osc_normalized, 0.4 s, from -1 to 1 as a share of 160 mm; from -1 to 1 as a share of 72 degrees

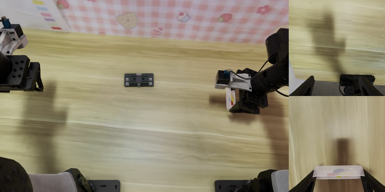R 266 -207 44, -3 33 -94, 98 -17 -9, 76. L 237 347 190, 0 1 -100, 0 -100 -1, 76. Camera 43 61 622, 37 0 -93, 0 -100 0

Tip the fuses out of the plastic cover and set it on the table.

[-0.013, 0.131, -0.024, 0.255, -0.052, -0.079, -0.48, 0.000, 0.000, 0.000, 0.000, 0.000, 0.000, -0.60]
